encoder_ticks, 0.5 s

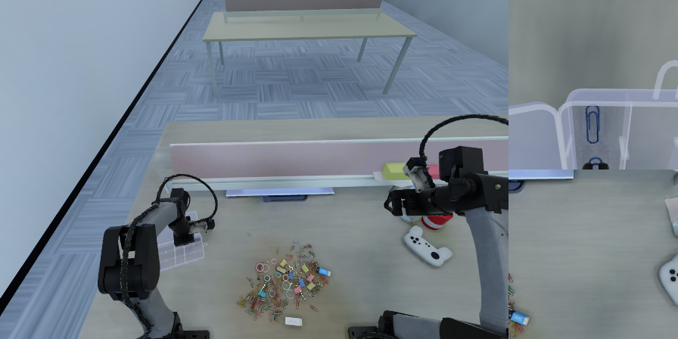R joints -13 76 98 -84 -6 -11, 272 -352 308, 48 0 -88, 0 -100 0, 93. L joints 3 104 65 -49 0 76, 320 325 25, 4 1 -100, -96 -28 -4, 5. Camera -70 63 839, 68 0 -73, -2 -100 -2
1904,2917,3166,1092,1977,1921,93,2077,3229,2787,1490,2043,2917,5

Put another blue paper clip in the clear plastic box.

1904,2917,3166,1092,1977,1921,93,2081,3225,2790,1487,2048,2922,17
